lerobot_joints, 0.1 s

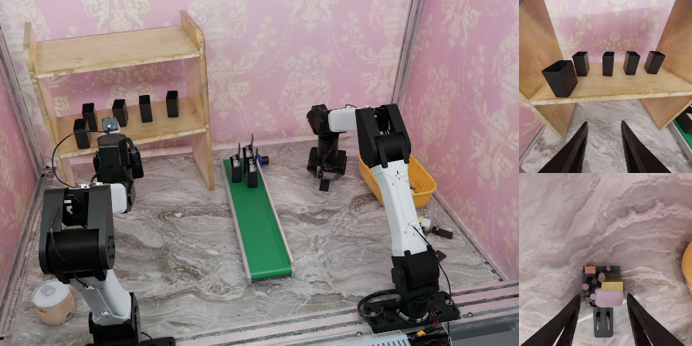R joints 7 133 106 -46 10 29, 513 -277 17, 29 -15 -95, -41 -91 1, 64. L joints -4 73 38 22 -8 -3, 412 296 226, 97 7 -21, 7 -100 2, 46. Camera -587 152 852, 80 -16 -58, -20 -98 0
{"right_j1.pos": 7.0, "right_j2.pos": 133.4, "right_j3.pos": 106.1, "right_j4.pos": -46.4, "right_j5.pos": 10.2, "right_j6.pos": 29.2, "right_grip.pos": 67, "left_j1.pos": -4.1, "left_j2.pos": 72.9, "left_j3.pos": 38.4, "left_j4.pos": 22.1, "left_j5.pos": -8.2, "left_j6.pos": -2.8, "left_grip.pos": 48}

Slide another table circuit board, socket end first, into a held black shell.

{"right_j1.pos": 7.0, "right_j2.pos": 133.4, "right_j3.pos": 106.1, "right_j4.pos": -46.4, "right_j5.pos": 10.2, "right_j6.pos": 29.2, "right_grip.pos": 67, "left_j1.pos": 4.9, "left_j2.pos": 69.0, "left_j3.pos": 38.7, "left_j4.pos": 18.8, "left_j5.pos": 3.7, "left_j6.pos": 1.0, "left_grip.pos": 49}
